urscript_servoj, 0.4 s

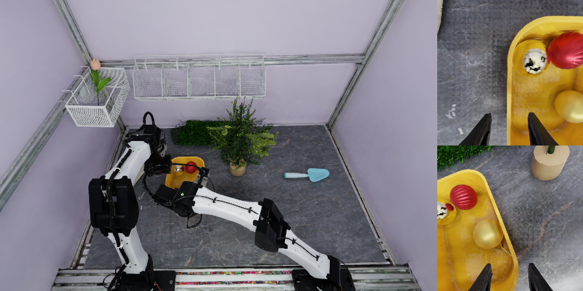R joints 69 143 137 -78 43 91, 286 123 106, 66 -16 -74, -38 -91 -13, 41. L joints -2 106 88 -61 5 -3, 388 277 102, 18 -9 -98, 0 -100 9, 39. Camera -121 46 879, 64 0 -77, -1 -100 -1
servoj([1.2043, 2.4917, 2.3964, -1.3572, 0.7420, 1.5909]) # right
rq_move(143) # right
servoj([-0.0295, 1.8516, 1.5341, -1.0612, 0.0859, -0.0465]) # left
rq_move(146) # left

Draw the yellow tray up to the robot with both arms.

servoj([1.1961, 2.5585, 2.5060, -1.4483, 0.7489, 1.5989]) # right
rq_move(147) # left
